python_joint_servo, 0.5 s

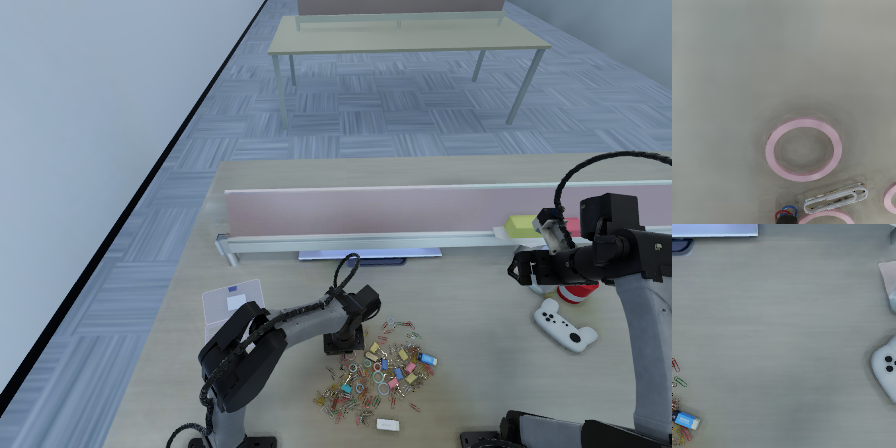R joints -13 76 98 -84 -6 -11, 272 -352 308, 48 0 -88, 0 -100 0, 93. L joints -49 110 72 -51 0 -51, 224 51 16, 0 -1 -100, 4 -100 1, 0. Camera -70 63 839, 68 0 -73, -2 -100 -2
right.servo_j([-0.221, 1.334, 1.715, -1.466, -0.109, -0.195])
right.gripper.move(0.093)
left.servo_j([-0.856, 1.924, 1.248, -0.886, 0.003, -0.898])
left.gripper.move(0.000)

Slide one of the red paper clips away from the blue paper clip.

left.servo_j([-0.790, 1.904, 1.208, -0.884, 0.003, -0.828])
